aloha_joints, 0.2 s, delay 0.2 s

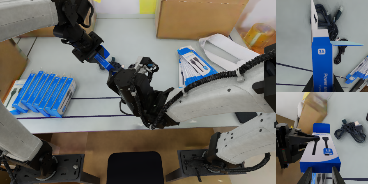R joints 63 88 33 35 34 74, 269 49 148, 85 44 -28, -1 -52 -85, 31. L joints -17 99 80 -53 15 -58, 356 112 134, 21 -33 -92, 59 -71 39, 22. Camera -75 -8 554, 55 -4 -83, -4 -100 2
[-0.296, 1.728, 1.395, -0.925, 0.258, -1.017, 0.23, 1.091, 1.537, 0.583, 0.607, 0.590, 1.289, 0.33]

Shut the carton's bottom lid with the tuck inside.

[-0.293, 1.734, 1.400, -0.930, 0.278, -1.010, 0.21, 1.090, 1.520, 0.578, 0.602, 0.572, 1.291, 0.32]
